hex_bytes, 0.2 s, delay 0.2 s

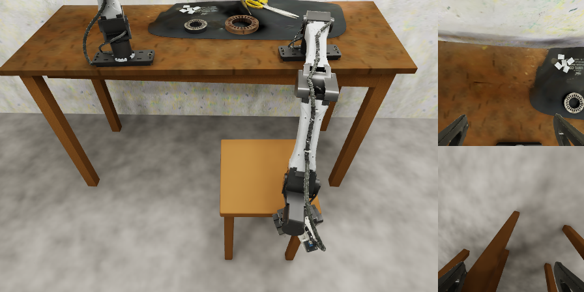R 232 863 417, 23 97 -7, -96 21 -21, 93. L -379 227 1146, 1 89 46, 100 -3 4, 93. Camera 539, -2 75 67, 100 2 0

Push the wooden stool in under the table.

8077FF7FE8088047FC00A800800800800800800000
